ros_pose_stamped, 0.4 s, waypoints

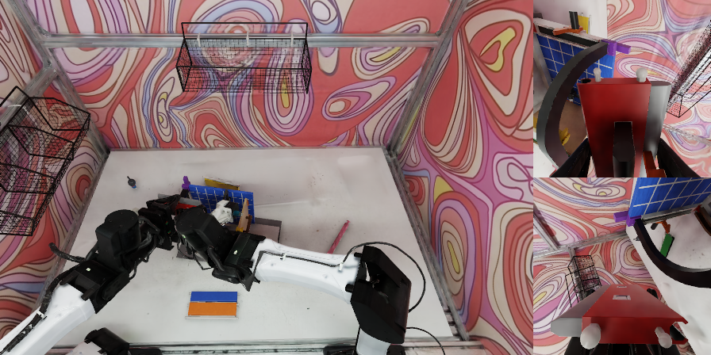R 274 144 257, 71 61 -35, -38 -8 -92, 10. L 297 155 248, 86 -39 -31, 37 8 92, 56. Camera -120 -59 872, 64 -1 -77, -1 -100 0
right_pose: {position: {x: 0.2736, y: 0.1438, z: 0.2574}, orientation: {x: -0.710, y: 0.413, z: -0.191, w: 0.537}}
right_gripper: {position: 0.0104}
left_pose: {position: {x: 0.2973, y: 0.1552, z: 0.2479}, orientation: {x: 0.626, y: 0.515, z: 0.258, w: 0.525}}
left_gripper: {position: 0.0564}

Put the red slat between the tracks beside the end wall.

right_pose: {position: {x: 0.2736, y: 0.1438, z: 0.2584}, orientation: {x: -0.708, y: 0.414, z: -0.189, w: 0.541}}
right_gripper: {position: 0.0000}
left_gripper: {position: 0.0715}
